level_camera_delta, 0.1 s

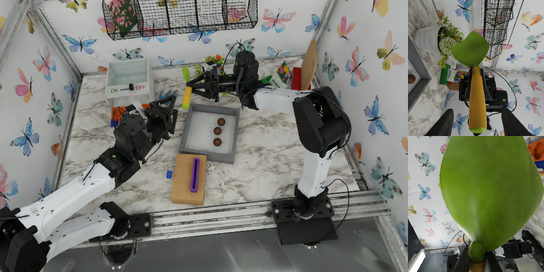R -58 588 531, -100 2 -8, 3 99 -17, 19. L -108 573 442, 45 13 88, 2 -99 13, 56. Camera 860, -2 86 51, 100 3 0

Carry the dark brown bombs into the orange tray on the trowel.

R501489498505499503481 L500496500501500499499
